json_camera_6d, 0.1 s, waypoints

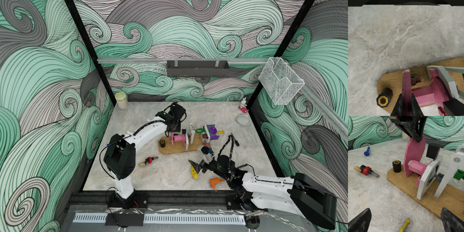R 119 217 783, -71 -30 64, 67 -57 48, 95. L -10 71 862, 4 18 98, 100 4 -4, 12. Camera 861, 0 -65 -76
{"right": {"position": [0.119, 0.217, 0.783], "rotation": [-0.219, -0.763, -0.608, 0.668, -0.572, 0.477], "gripper": 0.095}, "left": {"position": [-0.010, 0.071, 0.862], "rotation": [0.045, -0.983, 0.178, 0.998, 0.037, -0.044], "gripper": 0.012}}

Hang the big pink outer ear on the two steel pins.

{"right": {"position": [0.119, 0.217, 0.784], "rotation": [-0.209, -0.764, -0.611, 0.665, -0.569, 0.484], "gripper": 0.096}, "left": {"position": [-0.011, 0.073, 0.861], "rotation": [-0.109, -0.979, 0.174, 0.993, -0.100, 0.060], "gripper": 0.000}}
